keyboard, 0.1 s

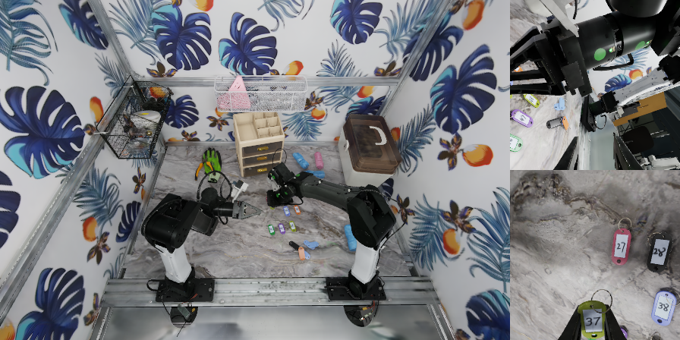R 74 812 453, -35 92 17, 90 29 32, 21. L 12 731 373, 100 2 -7, -1 -90 -43, 33. Camera 892, 0 79 62, 100 0 0

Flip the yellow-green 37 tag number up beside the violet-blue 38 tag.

R> f10 w1 l2 x11 L> f1 x1
